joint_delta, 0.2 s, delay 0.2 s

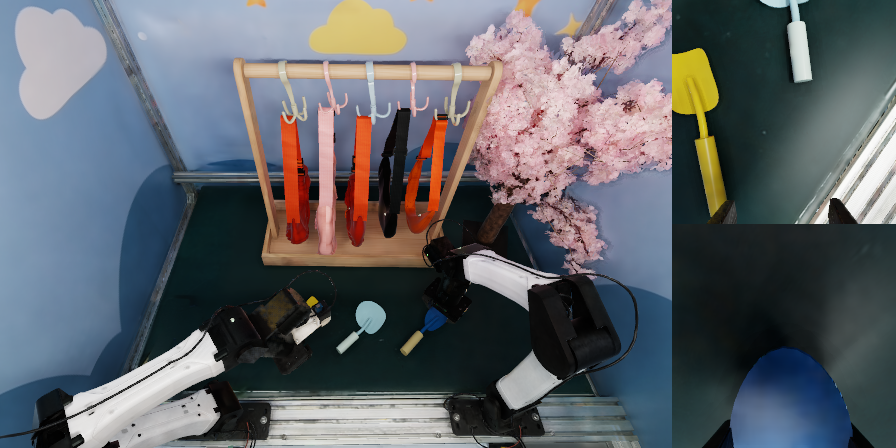R joints 18 94 55 -55 0 64, 243 -228 42, -5 -2 -100, -73 -68 5, 55. L joints -53 52 44 -57 2 2, 124 134 137, 23 -34 -91, -82 -57 0, 51. Camera -129 62 870, 64 -1 -77, -1 -100 1

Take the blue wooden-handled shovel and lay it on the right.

R479506466563498442459 L500500500499500501501
